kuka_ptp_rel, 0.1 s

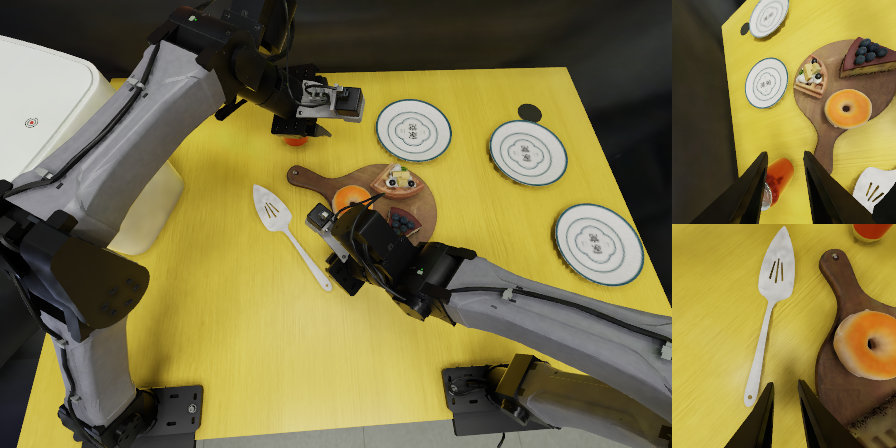R joints 49 88 47 -14 2 1, 244 -32 59, 38 41 -83, 73 -69 0, 27. L joints -29 129 129 -58 27 75, 444 -24 184, 19 -61 -77, -88 24 -40, 41. Camera 94 -5 612, 35 -5 -93, -6 -100 3

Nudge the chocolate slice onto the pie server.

R: PTP_REL {A1 1.30, A2 2.11, A3 1.03, A4 1.44, A5 1.45, A6 1.66}
R: GRIP(28.0)
L: GRIP(39.5)
